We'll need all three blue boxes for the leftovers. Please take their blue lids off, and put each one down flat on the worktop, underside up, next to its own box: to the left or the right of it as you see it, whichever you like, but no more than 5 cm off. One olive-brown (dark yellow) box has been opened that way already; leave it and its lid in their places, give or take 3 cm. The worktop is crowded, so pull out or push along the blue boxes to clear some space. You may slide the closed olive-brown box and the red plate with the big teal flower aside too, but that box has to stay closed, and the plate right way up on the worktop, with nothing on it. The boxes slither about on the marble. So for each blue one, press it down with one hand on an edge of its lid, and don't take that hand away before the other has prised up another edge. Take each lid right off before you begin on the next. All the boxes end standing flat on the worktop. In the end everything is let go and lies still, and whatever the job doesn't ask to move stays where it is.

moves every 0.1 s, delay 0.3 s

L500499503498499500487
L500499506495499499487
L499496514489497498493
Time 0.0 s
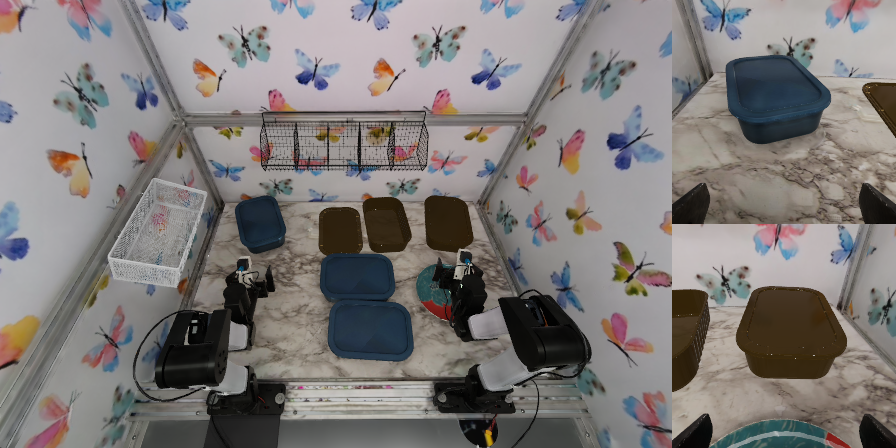C550 R595696376518523596598495482093 L433697371497523597600497504093

L499492520485495497500
L499495523479494496500
L497505520473492495500
L496514516468492495500
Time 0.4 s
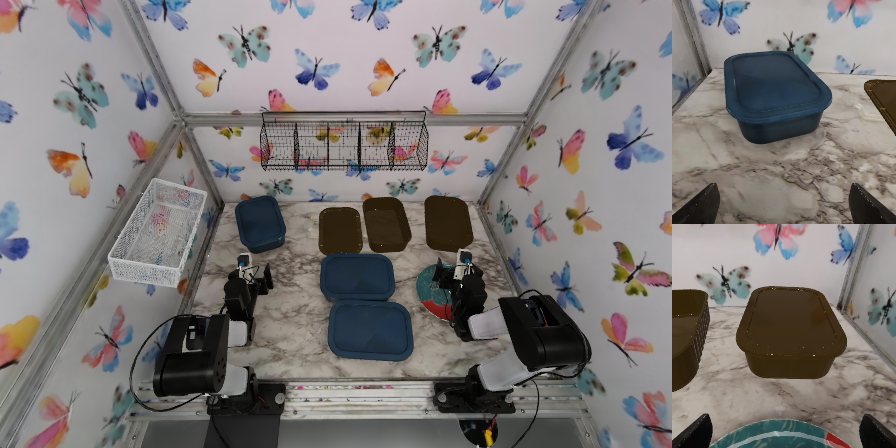C550 R595696376518523596598495482093 L434695374497527596600496504081

L496517513467491495500
L497520512466491495500
L497520510465491495500
L497517509466491495500
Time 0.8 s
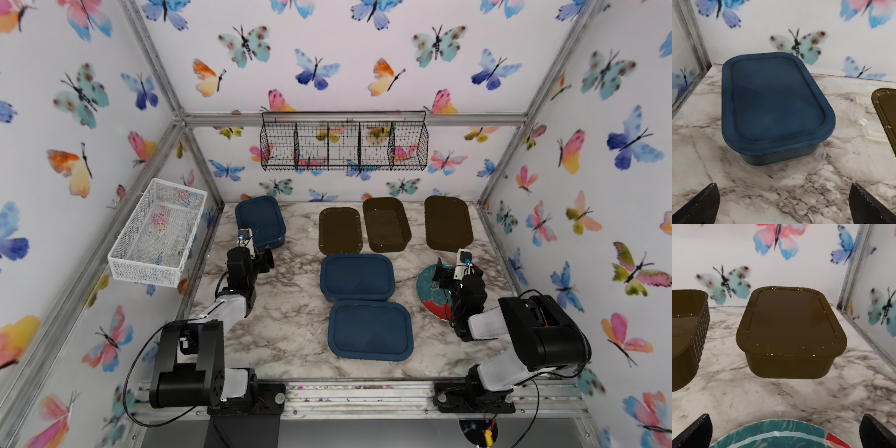C550 R595696376518523596598495482093 L434688385494542590599493510081

L497513508467491496500
L497512507468492496500
L498511505467492496500
L498510504467492496500
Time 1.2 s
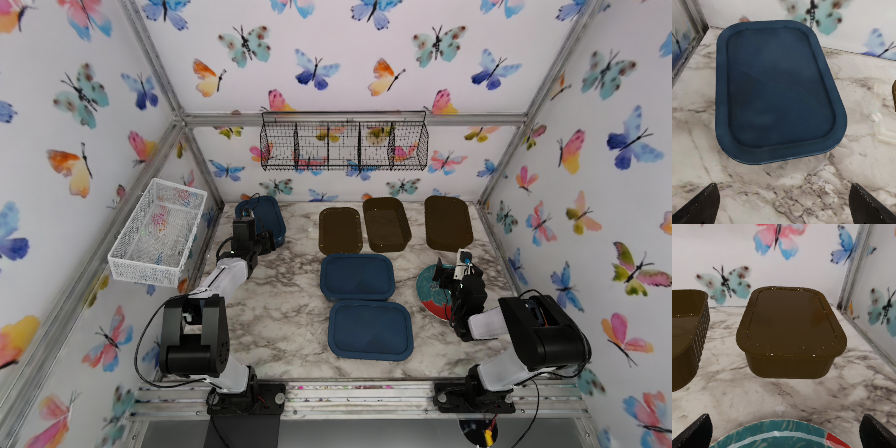C550 R595696376518523596598495482093 L433688395491565575598492519081

L498509502467491496500
L497512500468492496500
L497515498469492497500
L498517489475495498500
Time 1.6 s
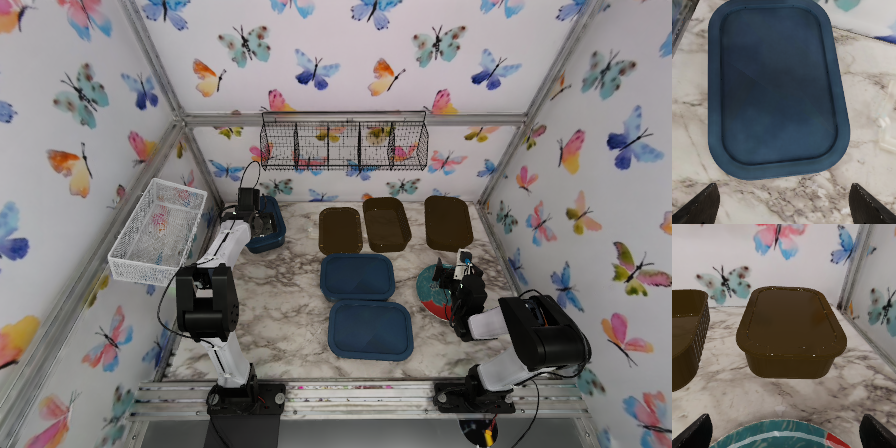C550 R595696376518523596598495482093 L433687403490580559596493526081

L499521485480496498500
L499521483484497499500
L499517493489498499500
L499515499492498499500
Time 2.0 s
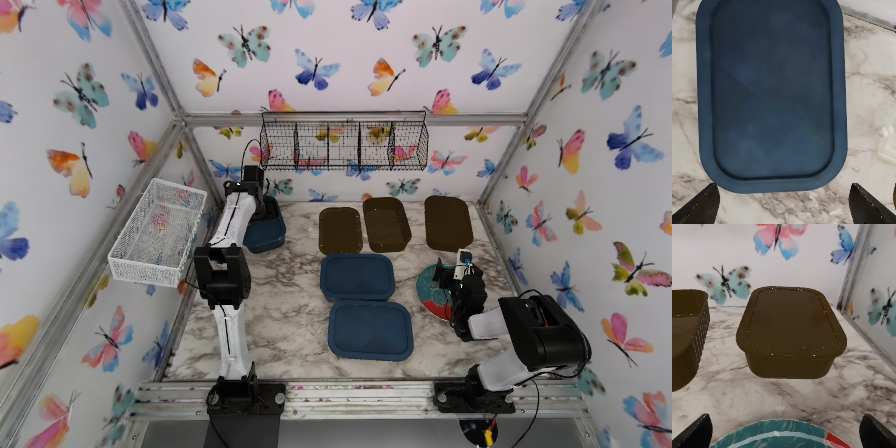C550 R595696376518523596598495482093 L434687412490591539595497532081

L499514499493498499500
L499510497494498499500
L499509497495499499500
L499510497495499499500
